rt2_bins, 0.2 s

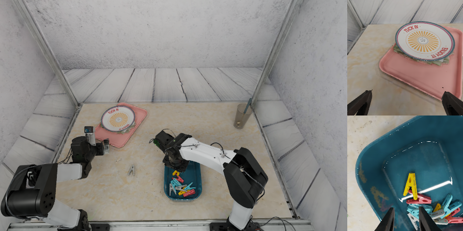R 251 -69 88, 22 -1 -98, -43 -90 -9, 35. L 390 326 89, 89 5 -45, 4 -100 -2, 93. Camera -153 -57 875, 67 0 -74, -1 -100 0

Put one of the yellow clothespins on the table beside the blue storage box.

0 128 123 109 127 130 122 158 128 128 128 128 128 128 0
